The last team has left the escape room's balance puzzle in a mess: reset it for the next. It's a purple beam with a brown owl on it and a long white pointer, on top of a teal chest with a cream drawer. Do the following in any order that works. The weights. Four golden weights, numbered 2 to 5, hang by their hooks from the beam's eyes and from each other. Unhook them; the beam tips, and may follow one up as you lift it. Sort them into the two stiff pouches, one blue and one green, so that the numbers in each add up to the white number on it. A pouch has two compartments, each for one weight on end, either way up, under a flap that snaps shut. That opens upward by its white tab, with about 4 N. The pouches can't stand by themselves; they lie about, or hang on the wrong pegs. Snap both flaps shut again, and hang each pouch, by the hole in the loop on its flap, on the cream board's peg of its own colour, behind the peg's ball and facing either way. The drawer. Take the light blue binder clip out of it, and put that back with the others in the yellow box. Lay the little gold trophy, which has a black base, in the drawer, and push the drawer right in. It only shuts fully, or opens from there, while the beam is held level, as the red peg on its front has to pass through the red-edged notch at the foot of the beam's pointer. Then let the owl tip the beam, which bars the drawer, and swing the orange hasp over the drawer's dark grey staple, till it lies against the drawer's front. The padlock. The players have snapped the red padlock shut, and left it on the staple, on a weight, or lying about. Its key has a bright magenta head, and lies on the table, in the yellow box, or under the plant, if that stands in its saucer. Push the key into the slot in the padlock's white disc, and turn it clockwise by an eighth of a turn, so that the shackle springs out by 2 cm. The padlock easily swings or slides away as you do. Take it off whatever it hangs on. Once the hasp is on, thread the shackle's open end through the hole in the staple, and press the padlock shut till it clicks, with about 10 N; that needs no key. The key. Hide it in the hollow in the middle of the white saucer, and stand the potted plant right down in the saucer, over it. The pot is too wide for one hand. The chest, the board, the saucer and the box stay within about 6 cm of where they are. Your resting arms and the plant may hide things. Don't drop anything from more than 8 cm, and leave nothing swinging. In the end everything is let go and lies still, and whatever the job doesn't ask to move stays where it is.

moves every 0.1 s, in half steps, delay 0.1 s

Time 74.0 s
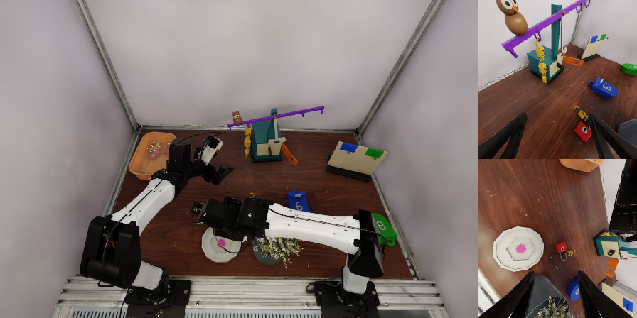C552 R494677337484581557534451580059 L488671384569542558566495425090

R558452544484528539500
R547464534487522533500
R548470532487522533500
R552474531487524533500
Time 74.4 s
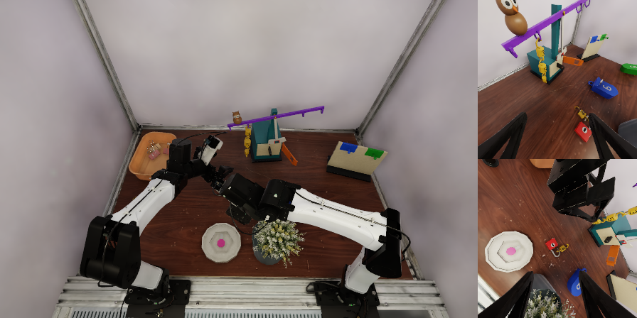C552 R504670346481581555553461575063 L488671384569542558566495425090

R549476528489520532500
R555476530489524532506
R557478529489524532506
R552482525488522530500
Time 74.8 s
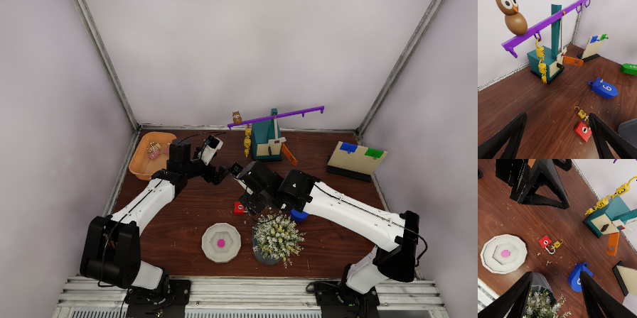C552 R514668352481582554567471568067 L488671384569542558566495425090

R558488523489524528500
R561494520487526527500
R570504519485528526506
R574508519485530526506
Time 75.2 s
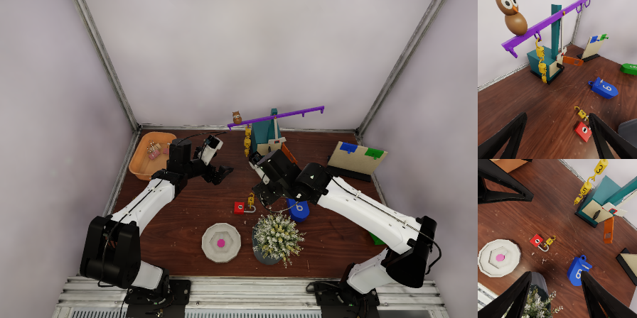C552 R525667357482583553580481557069 L488671384569542558566495425090

R563508510487526523500
R558516506485524522500
R561524503484526519500
R554526500484522517500
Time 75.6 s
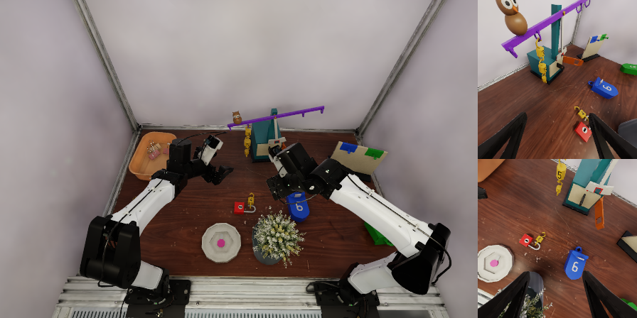C552 R538670361485585550589490544073 L488671384569542558566495425090

R552534495481520514506
R550542492481520514506
R537534489485514511500
R536544486482514508500
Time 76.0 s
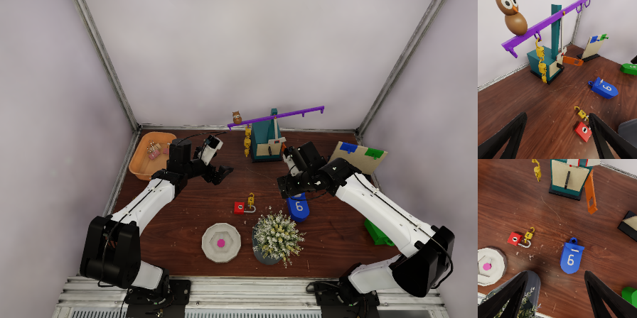C552 R548676362490590543595496531078 L488671384569542558566495425090

R531550487482514508500
R537568482475518507500
R538582481473518504507
R529584481473516504507
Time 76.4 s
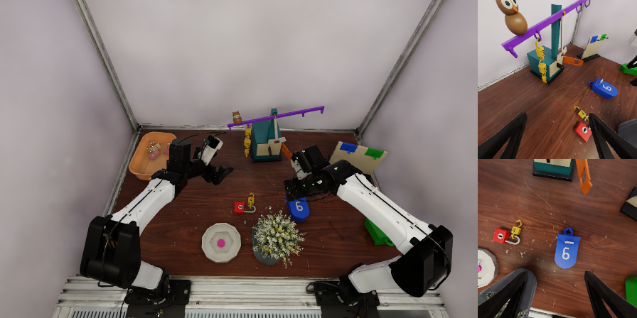C552 R555684360494593535598498522080 L488671384569542558566495425090

R521584480473512502500
R514570486479510504500
R508554490485508505500
R506546491489506506500
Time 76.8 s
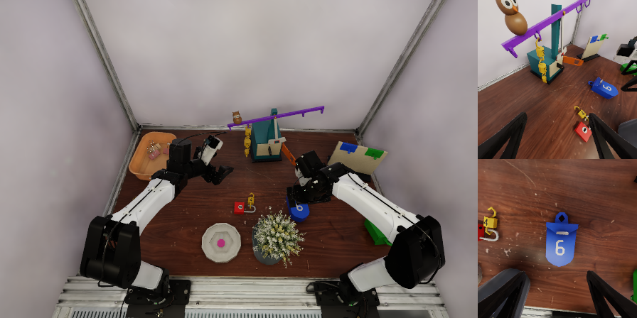C552 R560696357499597522599497515085 L488671384569542558566495425090

R505542493489506506500
R505538493489504506500
R503532493491504507500
R501530492491504505500
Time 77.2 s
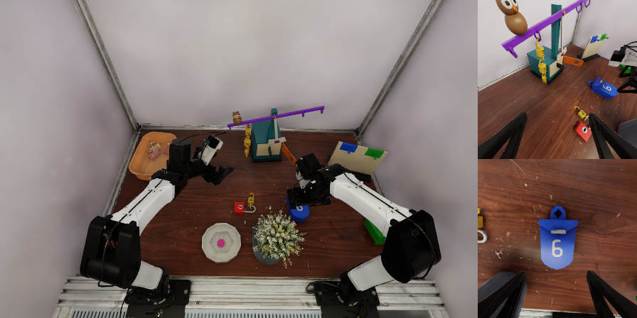C552 R561701357501598518599497512085 L488671384569542558566495425090

R502528490491504505500
R501530492491504505500
R504530491491504505500
R502524490493502506500
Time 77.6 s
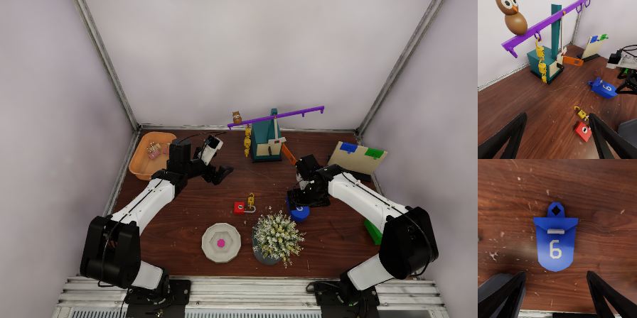C552 R562703357502599515599496511085 L488671384569542558566495425090

R499518491495502507500
R497514492495500507500
R497512492497500507500
R497512492495500507500
R497512492495500507500
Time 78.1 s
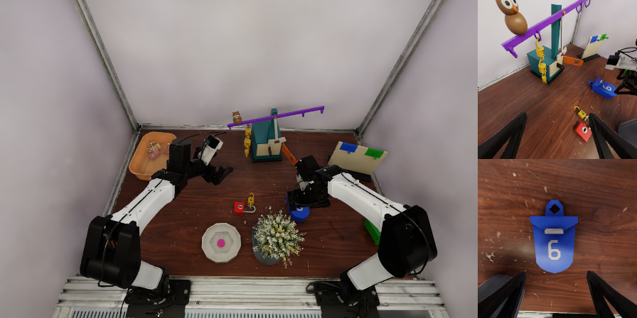C552 R563705356502599514599497510085 L488671384569542558566495425090

R496508494498500506500
R498506495
R499502497
hold
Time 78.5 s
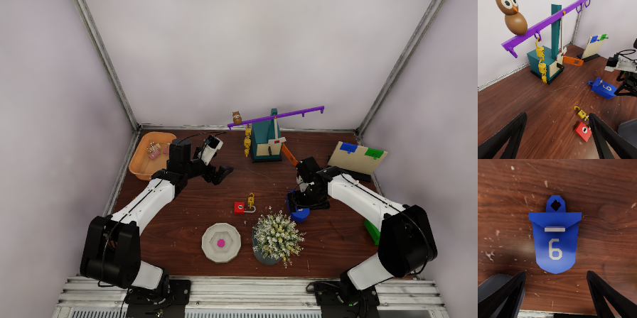C552 R562706355500599512599499510085 L488671384569542558566495425090

R499496502
hold
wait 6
R499516504
R500536506
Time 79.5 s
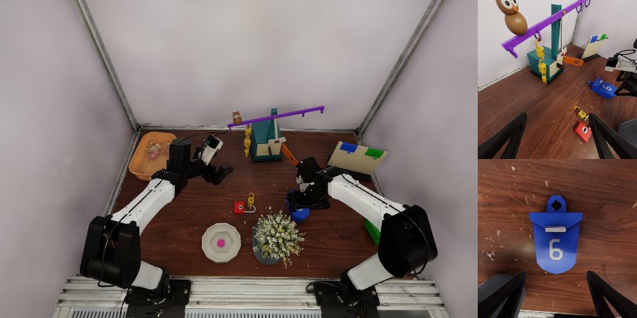C552 R562706355499599512600500510085 L488671384569542558566495425090

R499552508
R497560512500502500500
R496566516
R495566517
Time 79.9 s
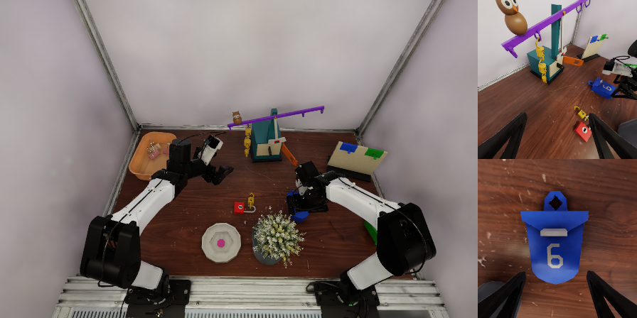C552 R562714356499599512600500510085 L488671384569542558566495425090

R496550516
R497530514
R496516509
R498512506
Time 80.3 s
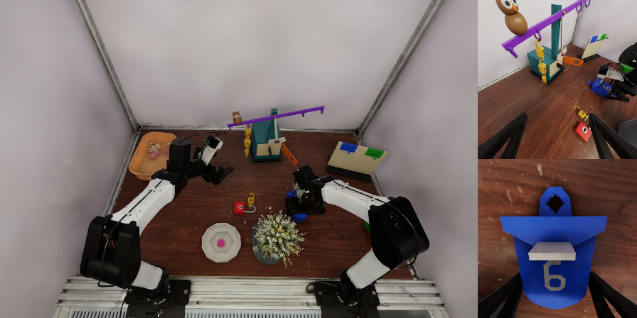C552 R562718357499599513600500510085 L488671384569542558566495425090

R500514500
R501514498496502499491
R501514498496502499491
R501514496496502499482
